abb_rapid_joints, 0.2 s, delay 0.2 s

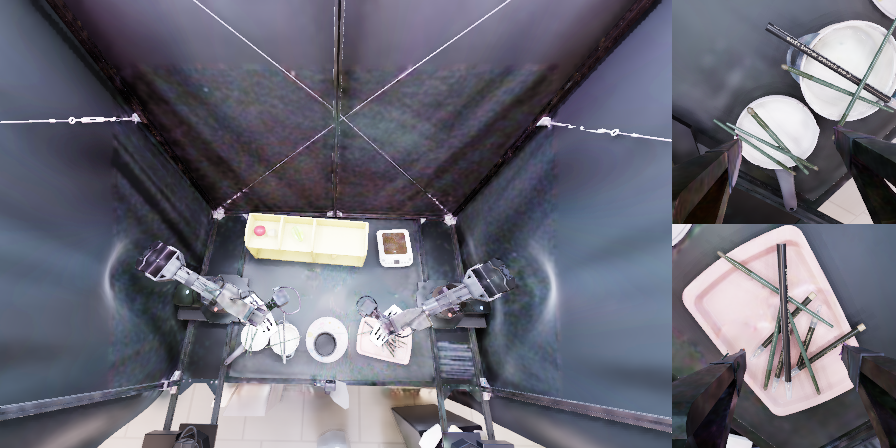R joints 24 -9 30 -6 66 66, -112 -186 134, 6 7 -100, 78 -63 1, 59. L joints -26 -22 33 4 76 -68, -98 242 186, 4 -7 -100, -77 -64 1, 60. Camera -216 3 1248, 44 -1 -90, 2 -100 2
T_ROB_R: MoveAbsJ [23.9,-8.8,30.1,-5.5,65.7,65.5], vmax, fine, tool0;
T_ROB_R: g_MoveTo 59.3;
T_ROB_L: MoveAbsJ [-26.0,-21.6,32.8,4.2,75.7,-67.8], vmax, fine, tool0;
T_ROB_L: g_MoveTo 59.8;

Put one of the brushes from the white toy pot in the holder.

T_ROB_R: MoveAbsJ [14.9,-3.8,35.3,3.7,53.1,51.4], vmax, fine, tool0;
T_ROB_R: g_MoveTo 24.5;
T_ROB_L: MoveAbsJ [-21.5,-11.7,29.8,-3.3,70.3,-52.4], vmax, fine, tool0;
T_ROB_L: g_MoveTo 20.8;
